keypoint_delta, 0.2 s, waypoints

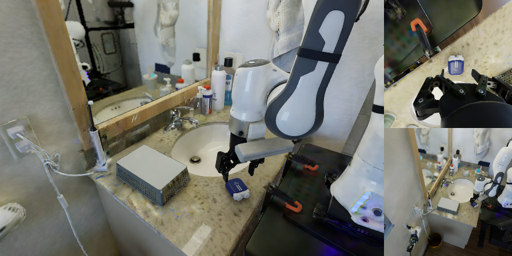R 139 455 467, 0 100 -1, -96 0 -30, 85. Camera 516, 0 51 86, 100 1 0

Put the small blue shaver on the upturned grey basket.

R504511497506498504498500500
